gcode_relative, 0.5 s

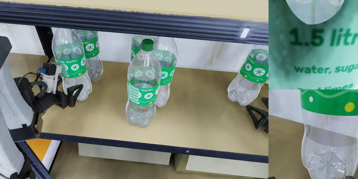R 367 -376 61, 85 53 -7, 53 -85 2, 76. L 370 276 80, 90 -41 -13, -42 -91 1, 85. Camera -93 26 549, 70 4 -72, 9 -100 3

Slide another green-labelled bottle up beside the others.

T1 G91 G1 X11.3 Y-13.1 Z0.3 A0.3 B-0.5 C-0.7 S77.6
T2 G91 G1 X-3.2 Y-29.6 Z1.3 A0.2 B-0.2 C-6.5 S78.2
